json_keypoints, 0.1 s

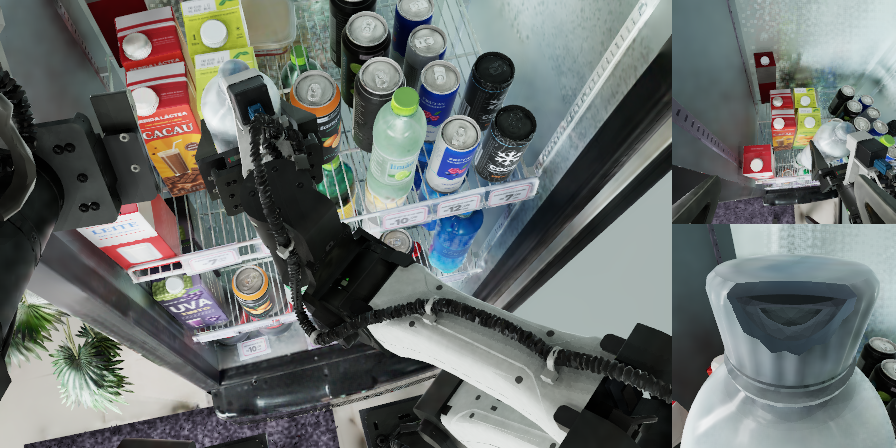R 331 0 649, 97 17 -19, 17 -98 -2, 73. L 236 117 849, 84 -10 -54, -9 -99 5, 94. Camera -17 -15 1210, 35 -8 -93, -23 -97 0
{"right": {"points": [214.8, -20.3, 671.5, 322.8, 46.3, 650.0, 338.8, -45.5, 648.0]}, "left": {"points": [135.7, 129.0, 913.5, 231.2, 60.2, 852.0, 241.3, 173.6, 846.2]}}

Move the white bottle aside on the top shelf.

{"right": {"points": [223.7, 6.6, 661.4, 329.5, 68.3, 650.5, 345.5, 17.1, 648.2]}, "left": {"points": [135.8, 129.0, 913.6, 231.4, 60.1, 852.1, 241.4, 173.5, 846.3]}}
